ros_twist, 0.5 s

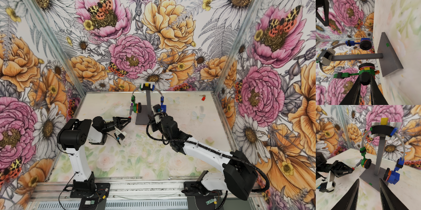R 323 -36 249, 84 49 -22, 50 -86 0, 44. L 382 133 109, 41 -91 -3, 3 4 -100, 20. Camera -140 -58 887, 64 -1 -77, -1 -100 0

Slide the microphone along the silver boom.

right_twist: {linear: {x: 0.000, y: 0.000, z: 0.000}, angular: {x: 0.00, y: 0.00, z: 0.00}}
right_gripper: {position: 0.044}
left_twist: {linear: {x: 0.022, y: -0.001, z: 0.002}, angular: {x: 0.00, y: 0.00, z: 0.00}}
left_gripper: {position: 0.018}
